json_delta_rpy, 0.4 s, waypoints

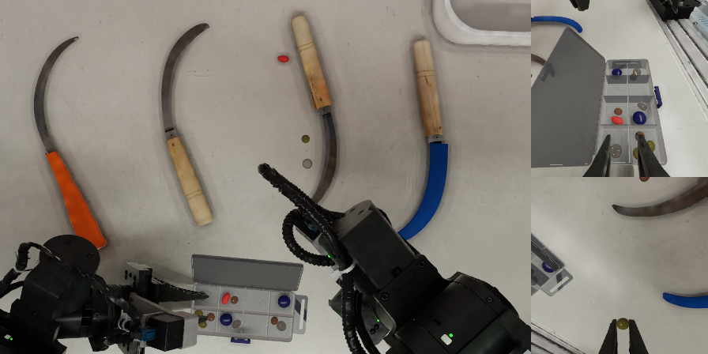R 204 -135 79, 6 6 -100, 75 -66 1, 10. L 156 63 33, -6 -88 -47, -100 8 -3, 24. Camera 277 0 676, 7 -3 -100, 0 -100 4

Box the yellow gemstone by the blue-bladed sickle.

{"right": {"position": {"x": -37.2, "y": 51.4, "z": -0.7}, "rotation": {"roll": 3.2, "pitch": -4.5, "yaw": -17.7}, "grip": 0.03}, "left": {"position": {"x": -1.1, "y": 1.1, "z": -2.0}, "rotation": {"roll": 0.7, "pitch": 0.3, "yaw": 0.3}}}
